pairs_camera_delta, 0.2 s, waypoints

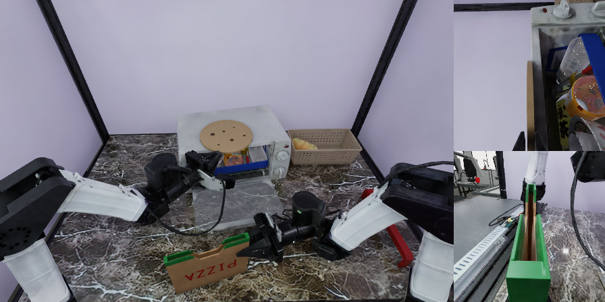R 32 237 580, -95 28 -16, -30 -62 72, 15. L -29 13 706, 67 -49 56, 2 76 65, 8. Camera 684, -2 -75 -66

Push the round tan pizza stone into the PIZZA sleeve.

R: rotation rx=+0.0 ry=-0.1 rz=-0.1 grip=-15 | L: position x=-1 y=-2 z=-2 rotation rx=+0.5 ry=+0.0 rz=-0.6 grip=-8
